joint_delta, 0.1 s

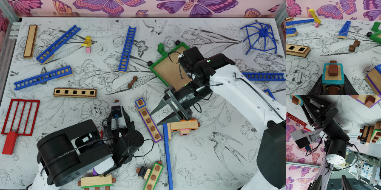R joints 25 104 79 -69 -58 62, 231 -37 180, -39 76 -52, -71 -61 -35, 31. L joints -57 122 31 59 -62 -29, 311 93 27, 96 14 -26, 15 -99 -1, 31. Camera 3 2 866, 40 0 -92, 0 -100 0

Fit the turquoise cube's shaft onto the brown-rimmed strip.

R500500500500500500501 L566357536275581455469
